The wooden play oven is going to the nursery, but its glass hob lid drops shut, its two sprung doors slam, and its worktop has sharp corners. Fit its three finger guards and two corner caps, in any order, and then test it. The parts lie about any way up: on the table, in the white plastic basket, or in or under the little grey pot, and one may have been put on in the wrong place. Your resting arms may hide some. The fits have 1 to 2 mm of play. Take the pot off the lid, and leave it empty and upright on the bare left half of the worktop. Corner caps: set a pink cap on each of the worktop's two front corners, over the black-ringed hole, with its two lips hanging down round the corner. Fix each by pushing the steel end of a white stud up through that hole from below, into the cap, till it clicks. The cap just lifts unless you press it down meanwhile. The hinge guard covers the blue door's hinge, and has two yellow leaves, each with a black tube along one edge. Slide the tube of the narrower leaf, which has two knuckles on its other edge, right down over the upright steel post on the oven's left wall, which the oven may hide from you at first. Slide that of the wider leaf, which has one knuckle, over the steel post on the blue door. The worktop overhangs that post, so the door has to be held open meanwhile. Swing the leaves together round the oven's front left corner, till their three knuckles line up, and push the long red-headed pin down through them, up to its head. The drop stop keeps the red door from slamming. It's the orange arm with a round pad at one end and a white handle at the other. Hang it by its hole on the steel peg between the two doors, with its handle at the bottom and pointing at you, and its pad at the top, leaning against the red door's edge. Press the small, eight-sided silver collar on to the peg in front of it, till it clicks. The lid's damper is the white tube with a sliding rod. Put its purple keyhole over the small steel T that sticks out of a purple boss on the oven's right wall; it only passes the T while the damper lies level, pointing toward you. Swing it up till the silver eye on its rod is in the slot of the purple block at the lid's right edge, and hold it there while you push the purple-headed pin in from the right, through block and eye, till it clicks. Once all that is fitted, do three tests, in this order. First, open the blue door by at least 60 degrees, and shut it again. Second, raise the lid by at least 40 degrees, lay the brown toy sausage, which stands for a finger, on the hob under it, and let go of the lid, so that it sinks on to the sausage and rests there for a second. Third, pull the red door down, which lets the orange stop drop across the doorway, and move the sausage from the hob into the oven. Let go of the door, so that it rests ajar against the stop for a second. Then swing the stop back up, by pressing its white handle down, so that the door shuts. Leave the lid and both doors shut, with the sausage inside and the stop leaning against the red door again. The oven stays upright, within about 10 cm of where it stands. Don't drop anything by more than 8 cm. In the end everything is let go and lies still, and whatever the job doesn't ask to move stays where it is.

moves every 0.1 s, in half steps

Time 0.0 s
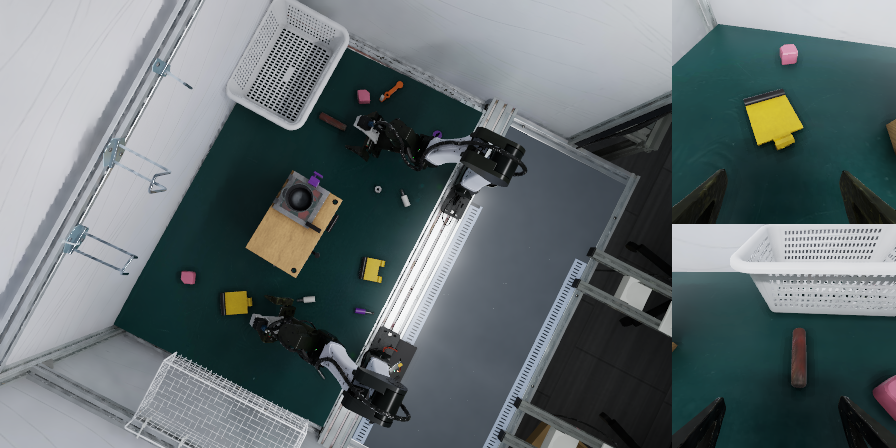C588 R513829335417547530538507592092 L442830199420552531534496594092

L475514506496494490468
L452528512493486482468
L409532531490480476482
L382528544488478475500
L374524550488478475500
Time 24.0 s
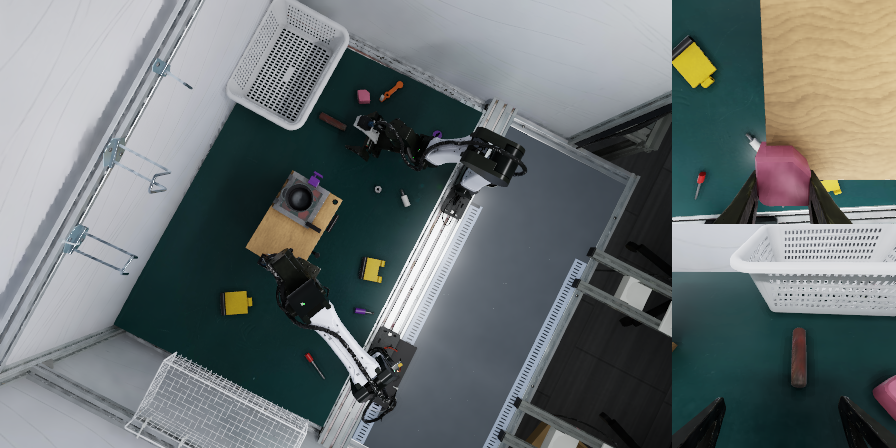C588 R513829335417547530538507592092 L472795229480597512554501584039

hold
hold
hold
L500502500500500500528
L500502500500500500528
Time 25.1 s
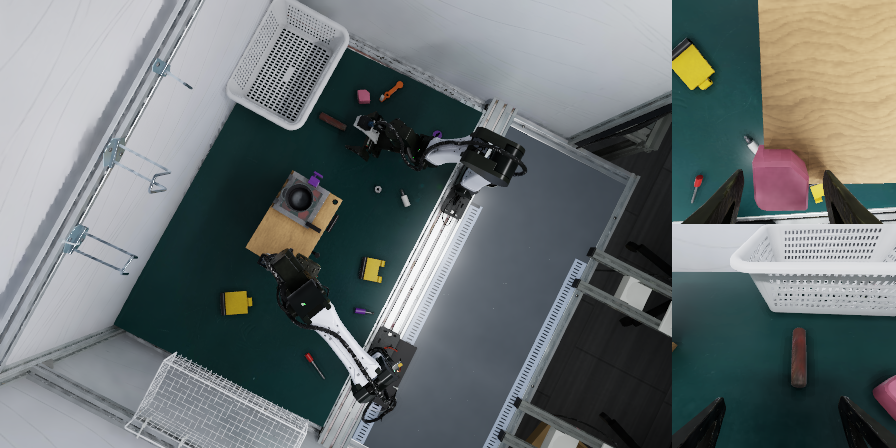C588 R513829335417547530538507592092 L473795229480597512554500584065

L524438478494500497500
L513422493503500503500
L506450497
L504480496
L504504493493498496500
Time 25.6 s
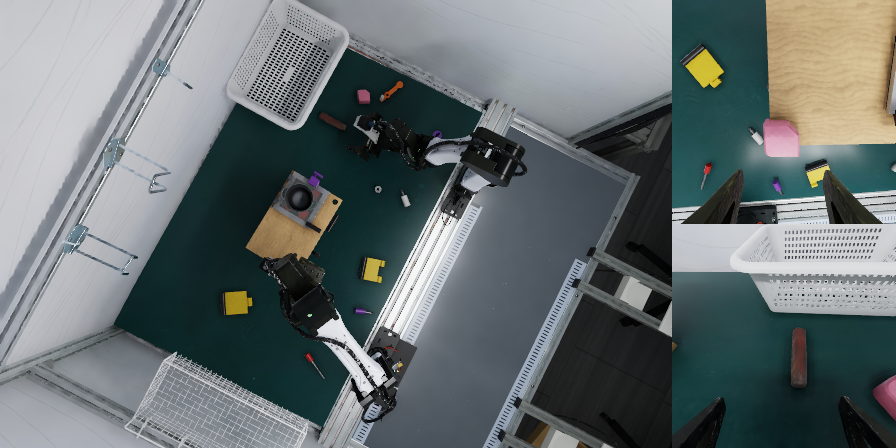C588 R513829335417547530538507592092 L475784228479597515554499584065

L501506496494498497500
hold
hold
hold
hold
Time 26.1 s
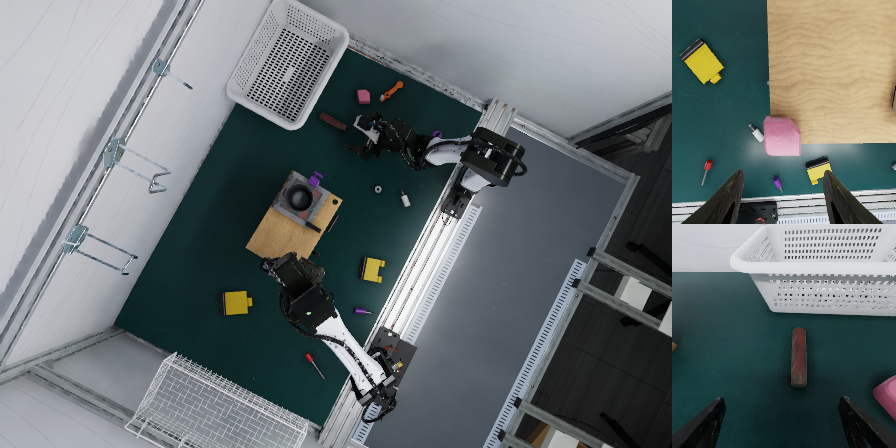C588 R513829335417547530538507592092 L475784228480597513554500584065

hold
hold
hold
L488506475500496497475
L479512447503490491475
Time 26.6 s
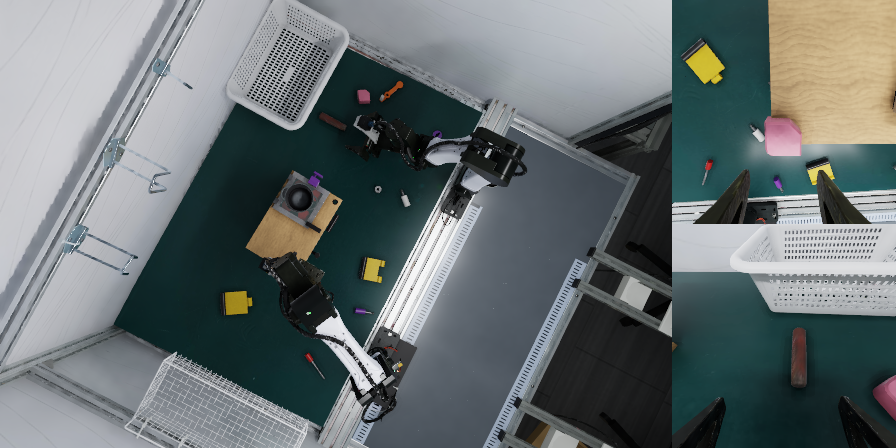C588 R513829335417547530538507592092 L475785227480597512553500585048

L467534410503474486485
L460550383507458481500
L482582410510446481500
L502610449511440480500
L524638487510442479500
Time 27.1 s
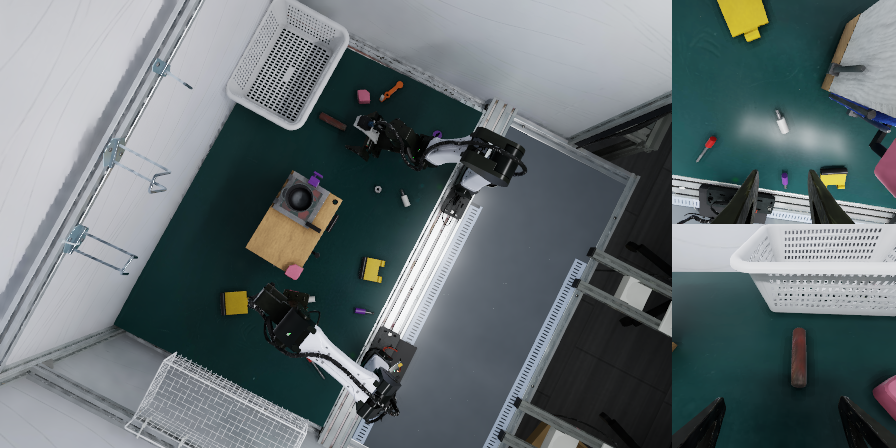C588 R513829335417547530538507592092 L471802207492600503524499597041

L531648505509442476500
L534636508507448479500
L533622507505454480500
L530594504503468483500
L531576497498478482500
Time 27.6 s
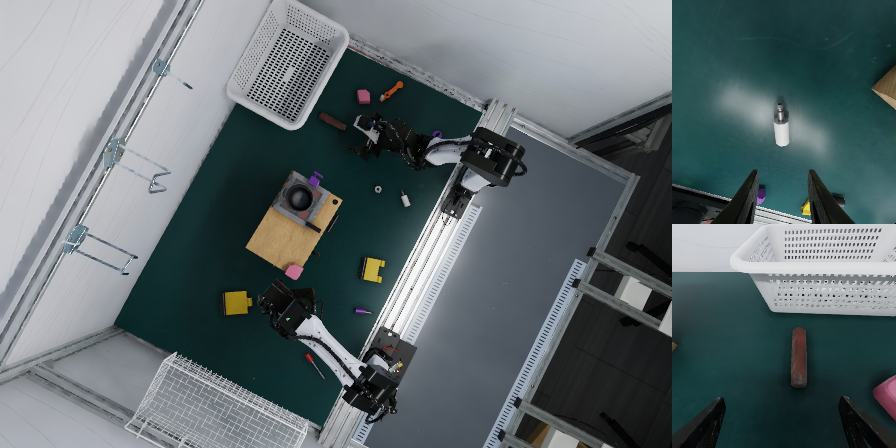C588 R513829335417547530538507592092 L478827205506600500496500600041

L521542498500488489500
L514522500501494493500
L511512500501496496500
L514510497
L515510495501498493500
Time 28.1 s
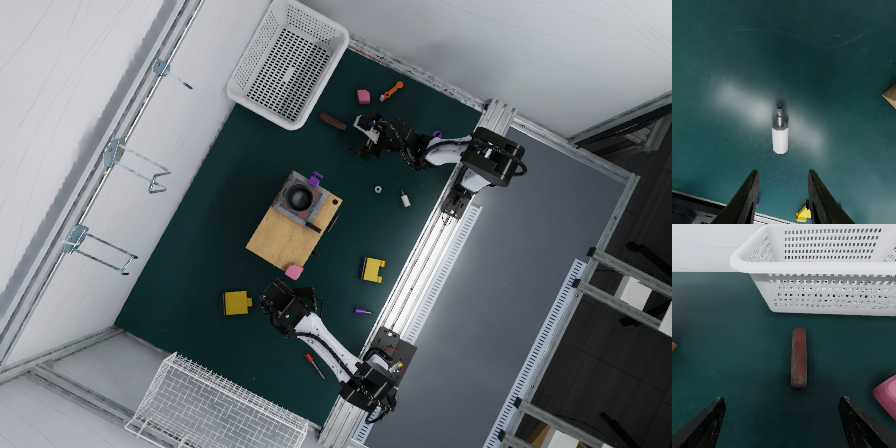C588 R513829335417547530538507592092 L479830206507600500492500600041

L515510495501500493500
L514508497
L508504497
L504500499
hold
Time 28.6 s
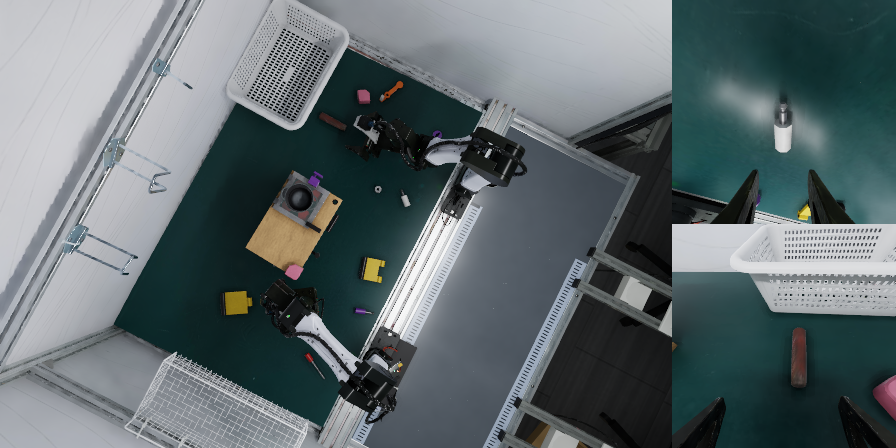C588 R513829335417547530538507592092 L481832205510599500492500600041

hold
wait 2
L496516504501500504500
L492532509504498507500
L494546509504498507500
L493548510504498507500
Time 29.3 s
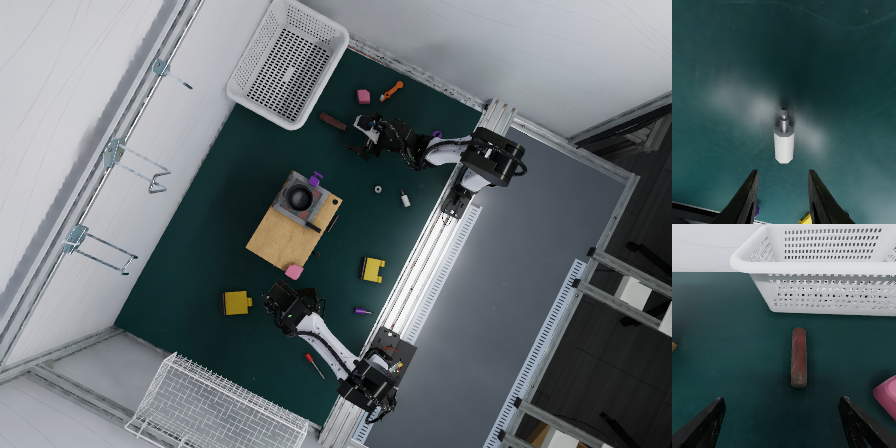C588 R513829335417547530538507592092 L481836205509600501492499600041

L497550509503498503500
L502554507500498500500
L504540504
L506524503497498497500
L501508504
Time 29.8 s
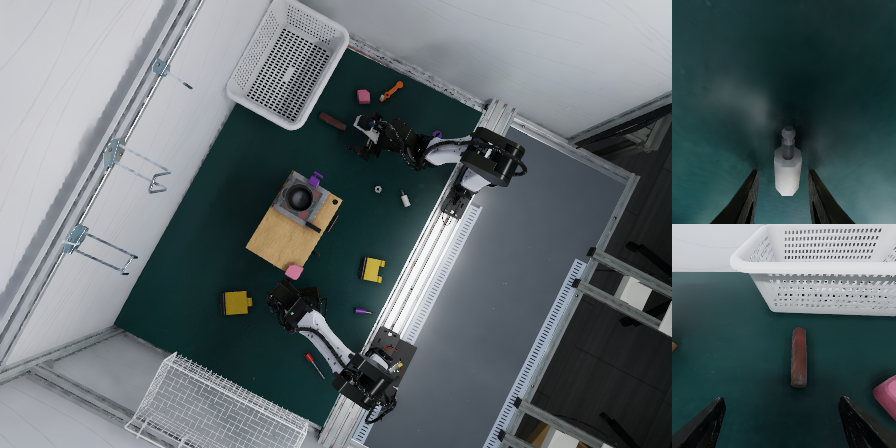C588 R513829335417547530538507592092 L482843204510600501492500600041

L500504503
L500504503
L500504503
L500504503
L500504503
L499504504
L499502504
L497500503501500501460
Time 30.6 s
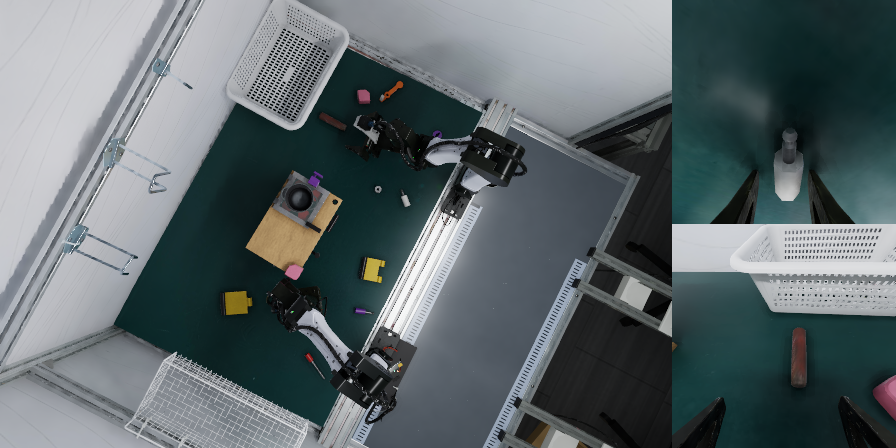C588 R513829335417547530538507592092 L483844204511599500491501600041

L496496504501500501460
L496498501500500503481
L497498500500500503483
L497498500500500503483
L497498500500500503483
L497462500
L499428499
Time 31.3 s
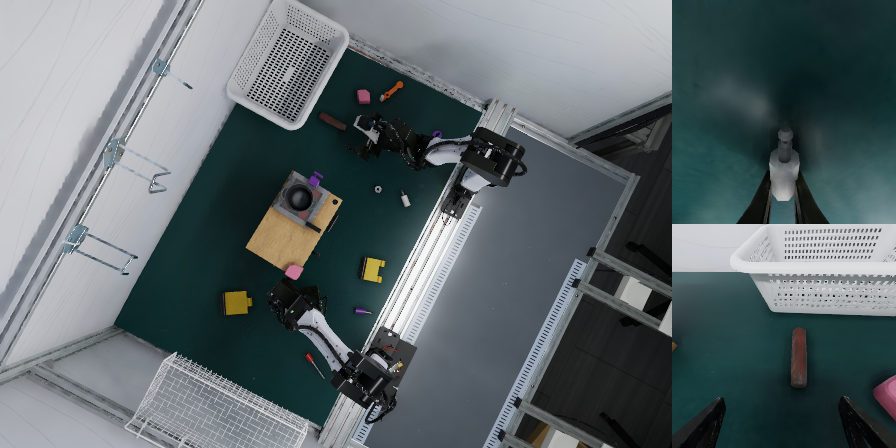C588 R513829335417547530538507592092 L483843205511599501491500600018

L499430499
L503448494
L510478487
L513492487496502496490
L507494490
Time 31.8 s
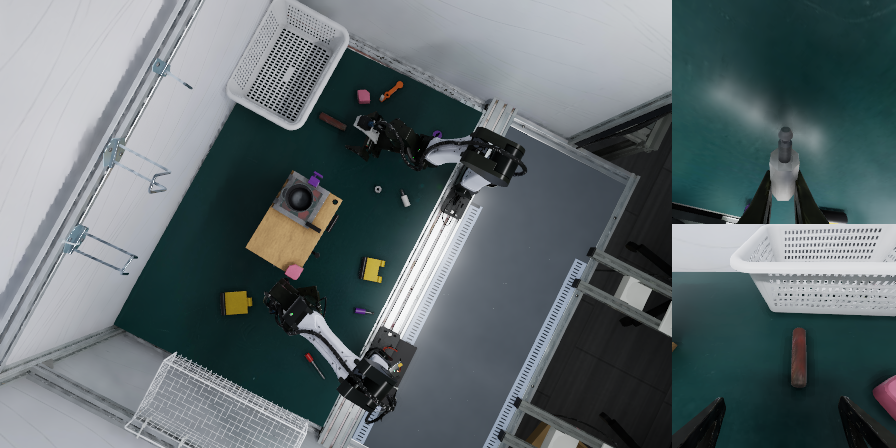C588 R513829335417547530538507592092 L482836206510599501491500600018

L503494494
L500494497
L499494499
L497494500
hold
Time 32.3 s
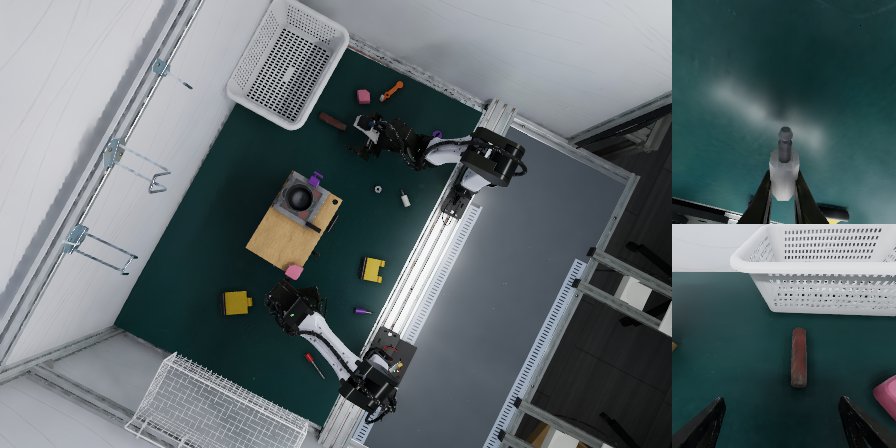C588 R513829335417547530538507592092 L483835205510599501491500600018

hold
hold
hold
R491498483497498492460 L484494502503510520490
R482496466494498483460 L469488501509520539490
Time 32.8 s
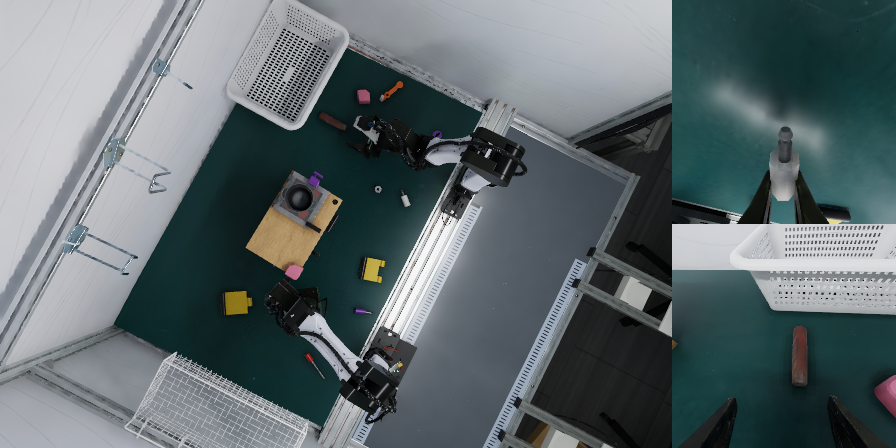C588 R513829334418549529537507593063 L482834205506600501493499600018

R459466438494492483460 L467476493514530561490
R446432423497488486460 L472470489515538570490
R452410415498488490460 L474466489515540576490
R465408410500488489476 L473466491517540578490
R486412405500490489494 L469462498517536580490
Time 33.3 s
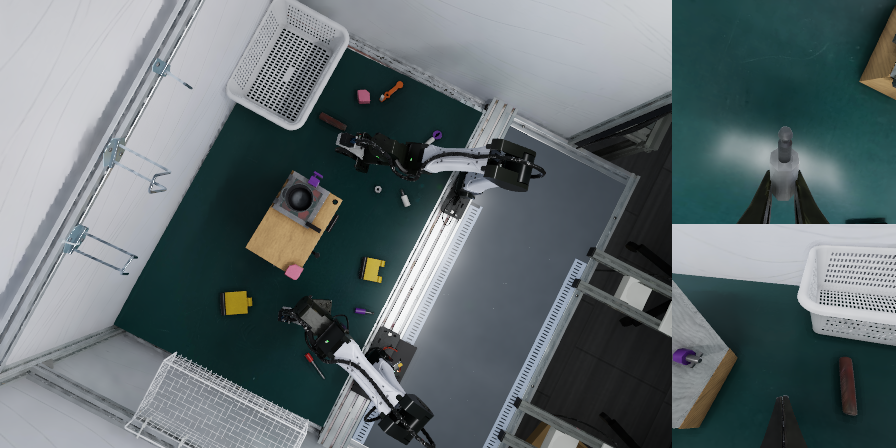C588 R500812316416551518524506597000 L481828200468593515518491598018

R497412405501490487500 L466456506518534582490
R513408404501490487500 L464444526523528586490
R522400405501488490500 L462434539528522589490
R519400396503478494500 L466430556533516587490
R512402387503470494500 L469422564537508583490
